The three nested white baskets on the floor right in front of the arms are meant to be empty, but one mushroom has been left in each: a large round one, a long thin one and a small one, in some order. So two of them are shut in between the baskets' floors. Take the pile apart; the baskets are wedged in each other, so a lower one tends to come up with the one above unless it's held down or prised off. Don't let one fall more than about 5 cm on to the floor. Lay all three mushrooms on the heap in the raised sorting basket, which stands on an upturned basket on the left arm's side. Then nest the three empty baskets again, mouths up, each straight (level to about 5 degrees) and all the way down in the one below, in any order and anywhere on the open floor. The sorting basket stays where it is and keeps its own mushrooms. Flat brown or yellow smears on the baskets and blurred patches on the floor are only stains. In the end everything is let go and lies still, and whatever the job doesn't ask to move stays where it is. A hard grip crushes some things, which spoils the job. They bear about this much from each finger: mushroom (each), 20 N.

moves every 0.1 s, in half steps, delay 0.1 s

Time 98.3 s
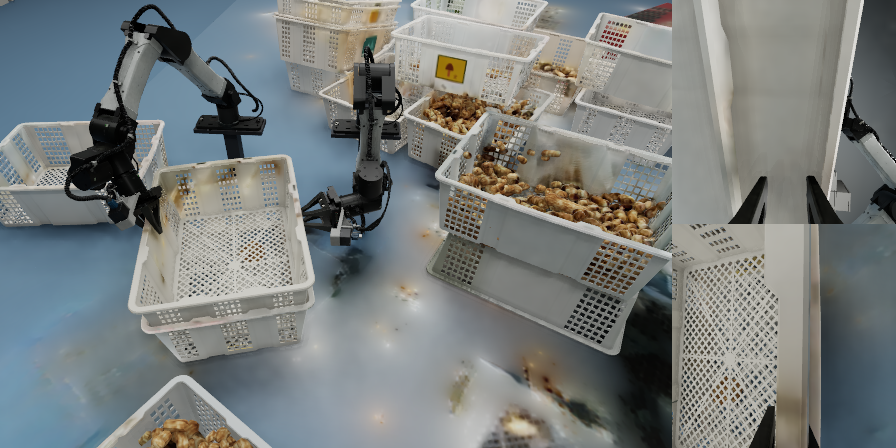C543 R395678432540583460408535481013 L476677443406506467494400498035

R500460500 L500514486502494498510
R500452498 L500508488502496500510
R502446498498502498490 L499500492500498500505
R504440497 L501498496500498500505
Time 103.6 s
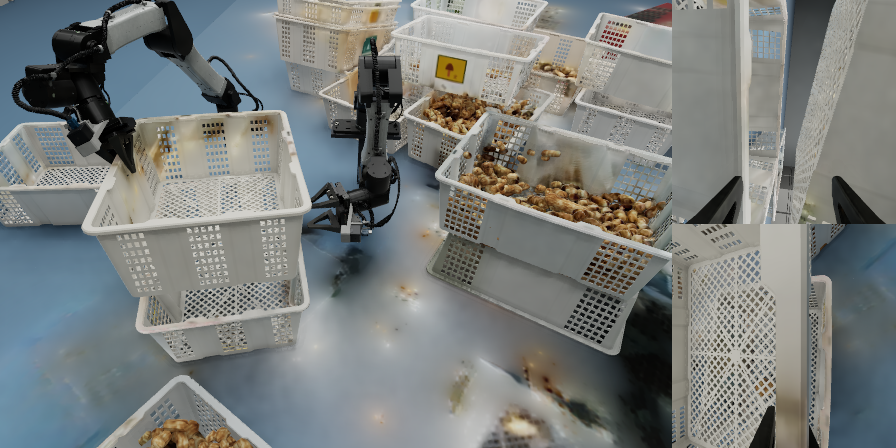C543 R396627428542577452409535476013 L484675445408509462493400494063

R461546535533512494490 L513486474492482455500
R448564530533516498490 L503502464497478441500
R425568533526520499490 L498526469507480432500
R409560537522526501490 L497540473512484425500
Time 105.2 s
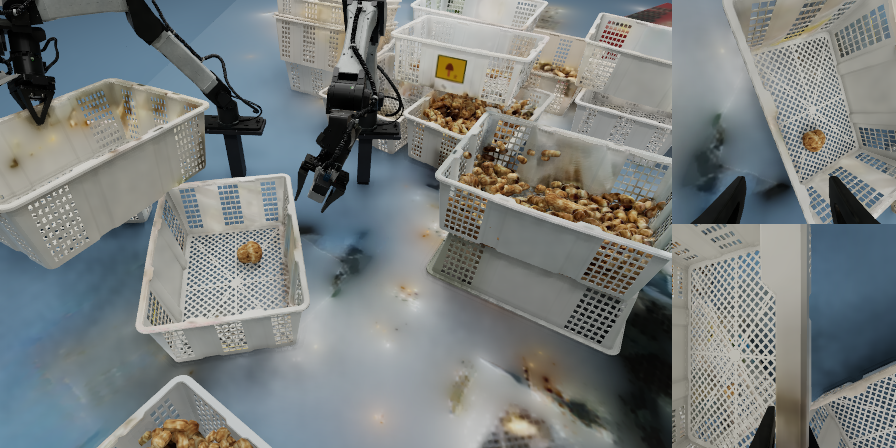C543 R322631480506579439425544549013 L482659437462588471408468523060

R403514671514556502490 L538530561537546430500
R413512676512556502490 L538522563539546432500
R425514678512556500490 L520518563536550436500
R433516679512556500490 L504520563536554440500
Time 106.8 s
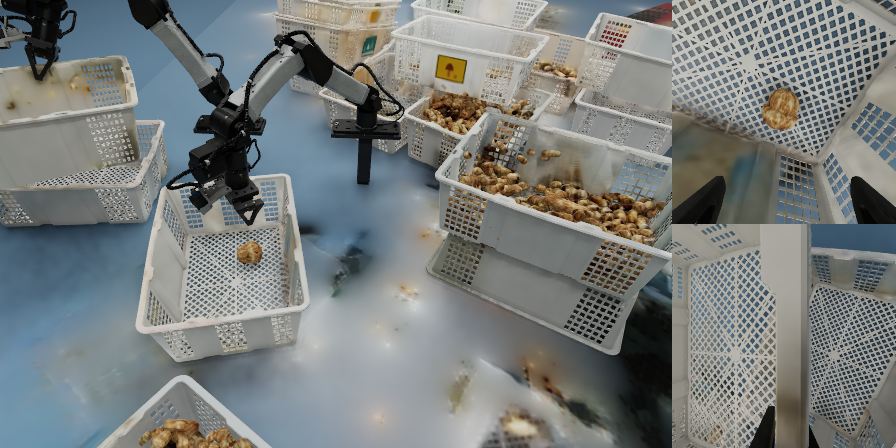C543 R299631532475581447462542582013 L438690459495600500445497583091

R493510509506504499490 L516572498500500488500
R495508505 L520552503502500488500
R498506502 L525544507504500486500
R498504500 L529542510504500484500
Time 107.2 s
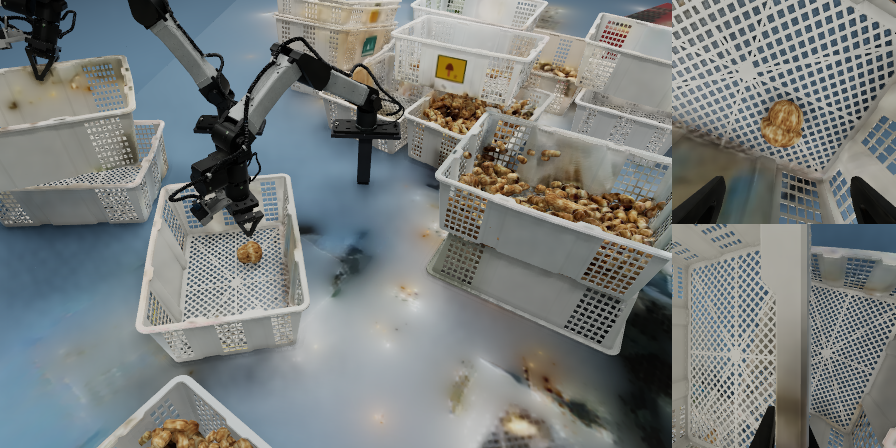C543 R299632533474583450464540584013 L436694457493600497445498583091

R498504500 L529542512506498483500
R498504500 L530542514506498483500
R498504500 L526538513506498485500
R498504500 L523524511505498489500
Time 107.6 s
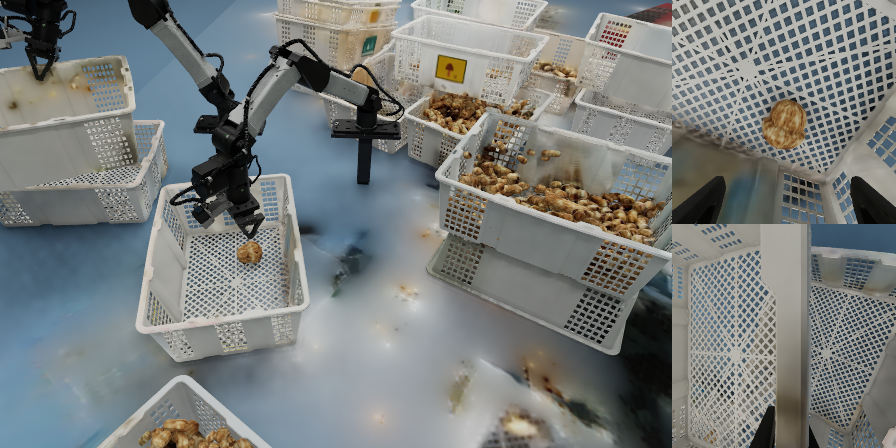C543 R299632533474583450464540584013 L438698457497600498445500583091

R498504500 L515510510505500493500
R498504498 L511502507503500494500
L507500507
L505500505
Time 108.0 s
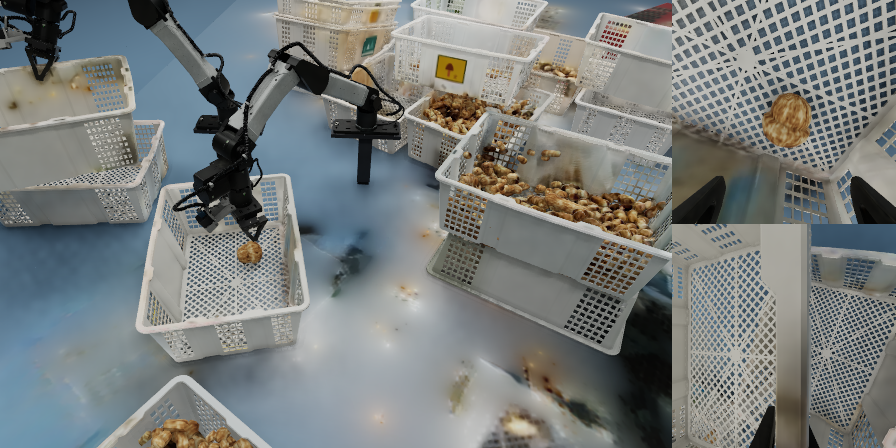C543 R299632533474583450464540584013 L440699458500600499445501583091

L501500504
hold
hold
hold
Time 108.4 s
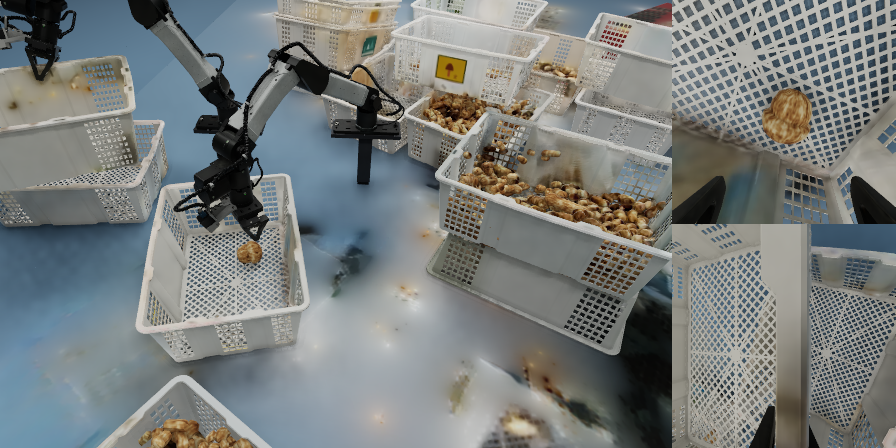C543 R299632533474583450464540584013 L440699458501600500445501583091

hold
hold
hold
hold
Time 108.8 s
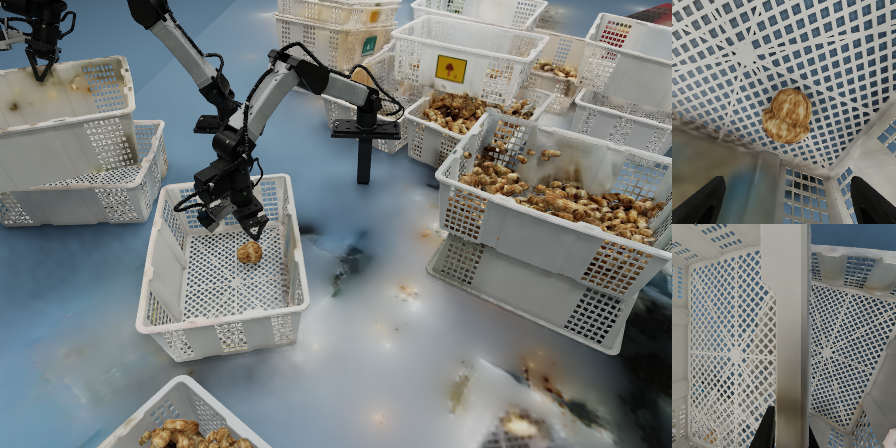C543 R299633533474583450464540584013 L440699458501600500445501583091

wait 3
L498510498
L498520500500504502500
L496540499500510502500
L494556497500514502500
L493568495498518504500
L491570495498520504500
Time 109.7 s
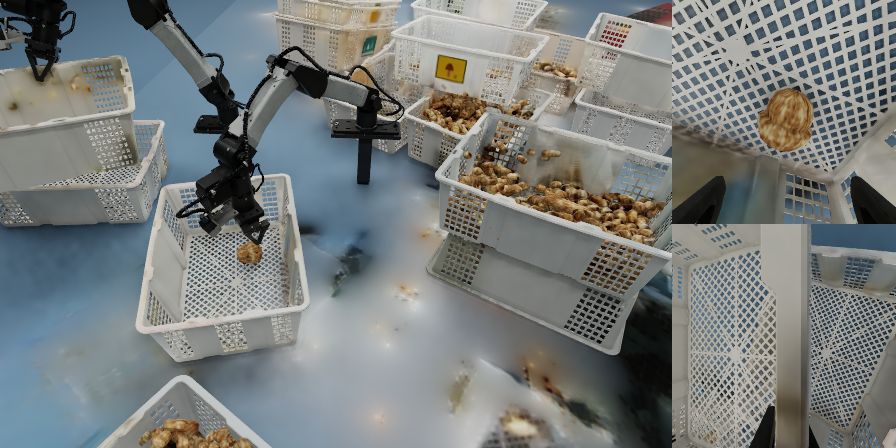C543 R299633533474583450464540584013 L441706459503600502448500585091

L487564492495520505500
L485560488495520507500
L486548486493516507500
L486538486493512507500
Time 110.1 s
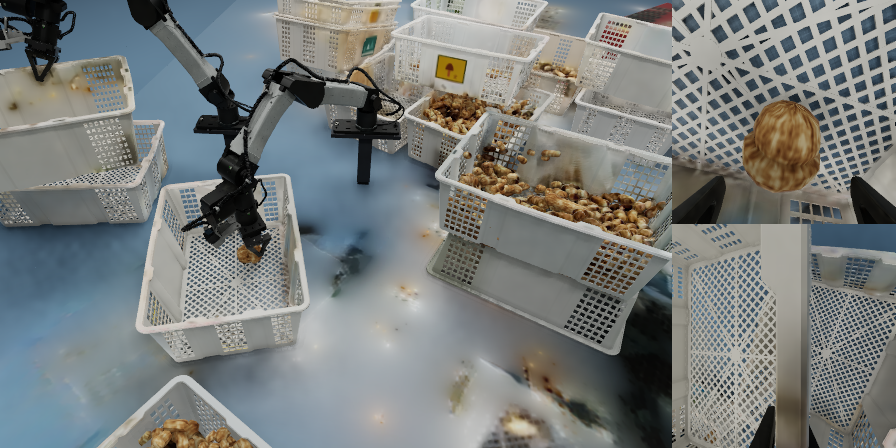C543 R299633533474583450464540584013 L442717460503600503454499589091

L484528486493510507495
L486524486493508507495
L488520486495506507495
L488516486495504505495
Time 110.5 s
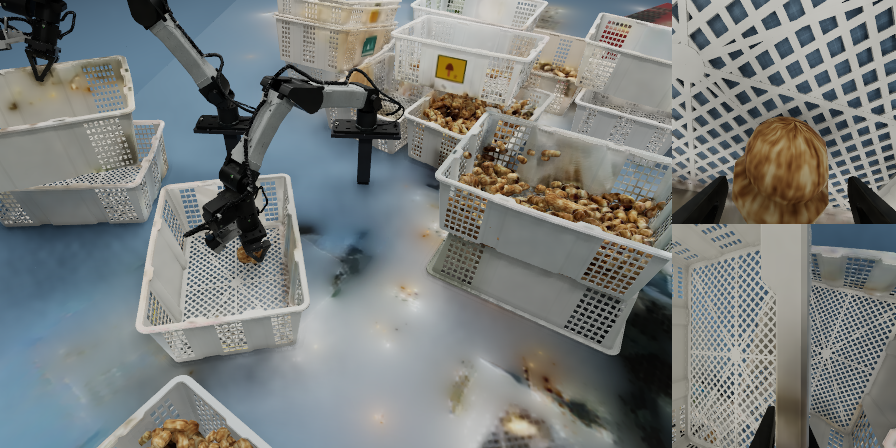C543 R299633533474583450464540584013 L442721460503600502456499590086

L487510488495504505495
L485504488495504505495
L484496484493504507495
L482494482493504509495
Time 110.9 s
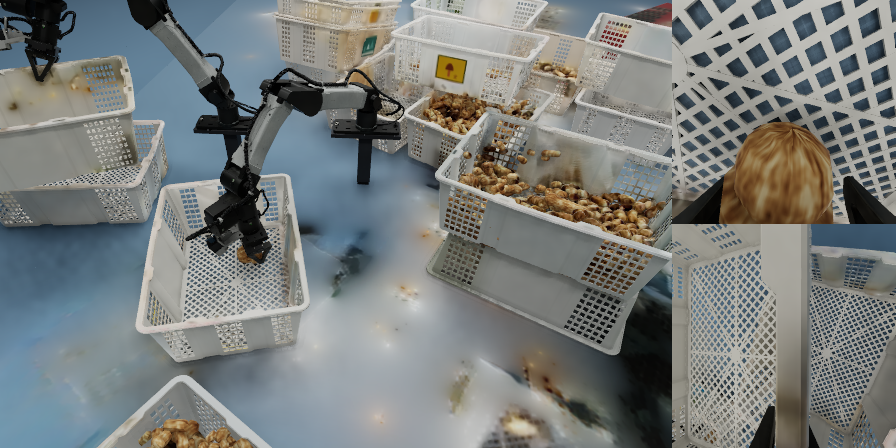C543 R299633533474583450464540584013 L442723461503600503457499590079

L482494482493504507500
L484494484493504507500
L485494488495502505500
L489494489495502505500
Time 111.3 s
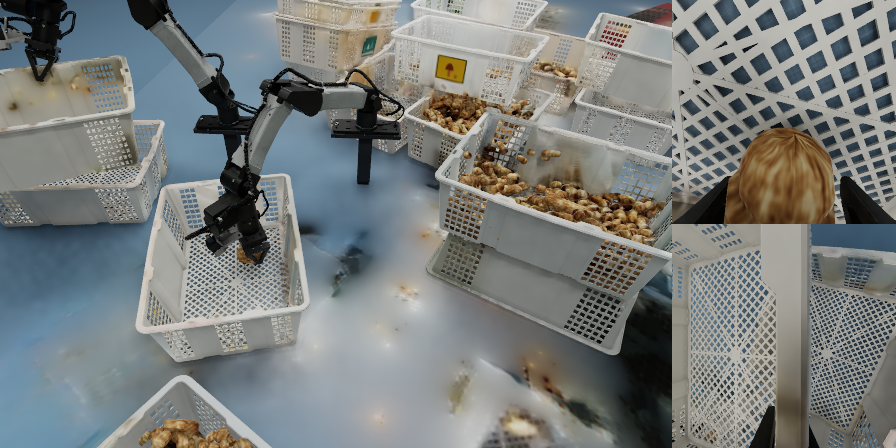C543 R299633533474583450464540584013 L441723459502600501458500591076

L493494491
L495494493498500502495
L496494498500500502495
L496494498500500500495
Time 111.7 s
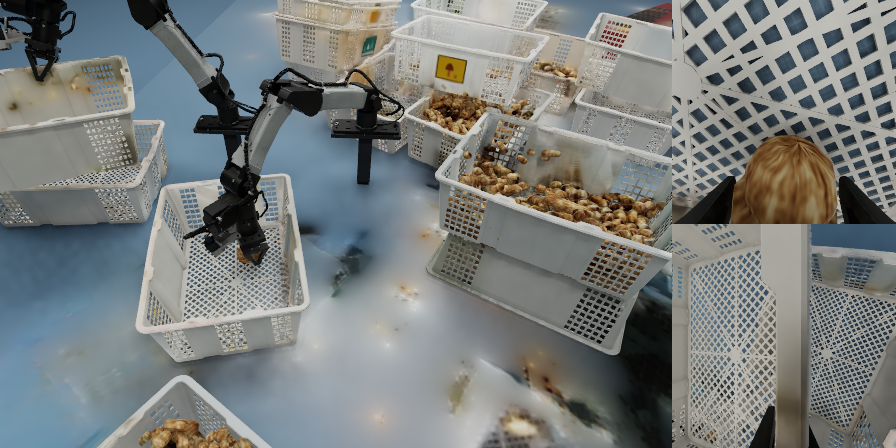C543 R299633533474583450464540584013 L441723459501600500458500591072

L498494498
L498494498
L502498502
L503498504
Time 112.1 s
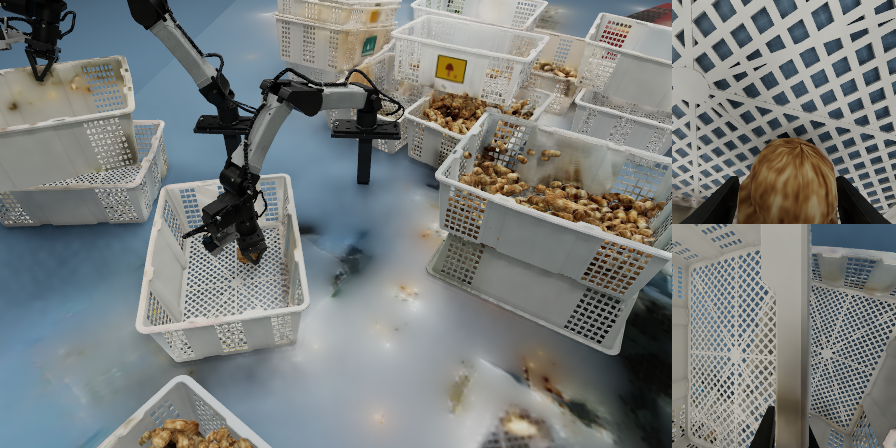C543 R299633533474583450464540584013 L440723458500600499458501591070

L503498504
L503498504502500498495
L504498502502500498495
L504498502500500500495
L502500502500500500495
L501500504500500500495
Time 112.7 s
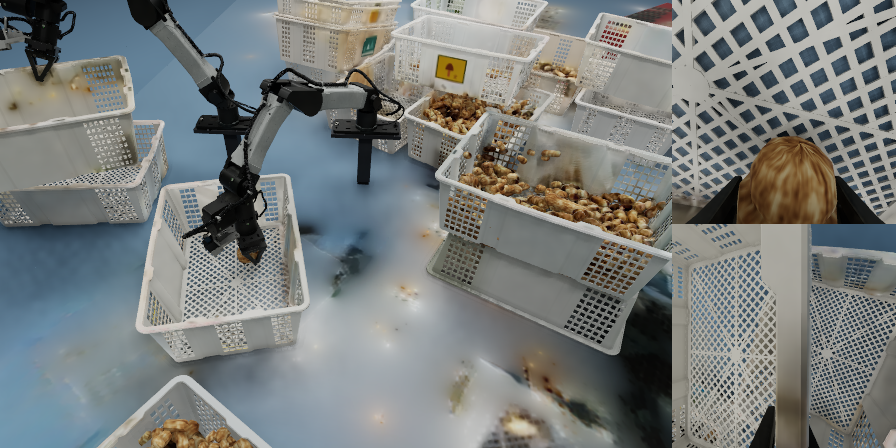C543 R299633533474583450464540584013 L440722458500600499458501591063

L502500502500500500495
L504500502500500500495
L504500502500500500495
L504500502500500500495
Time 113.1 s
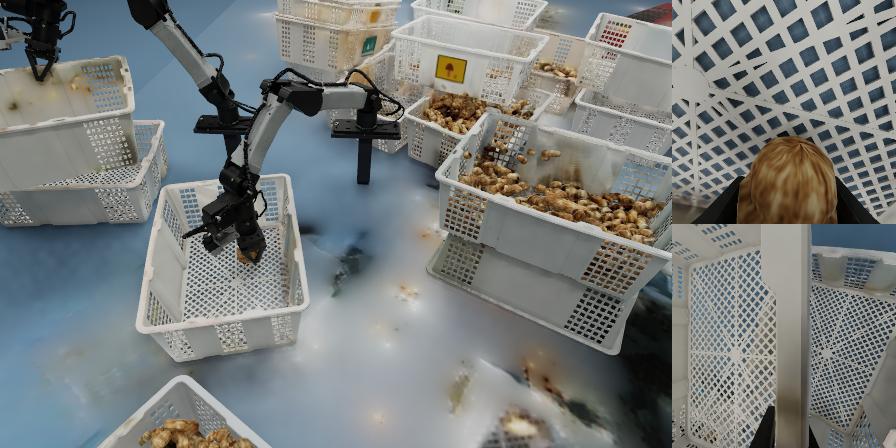C543 R299633533474583450464540584013 L440723458500600499458501591060

L501500504500500500508
L502488502
L502478502
L504456502
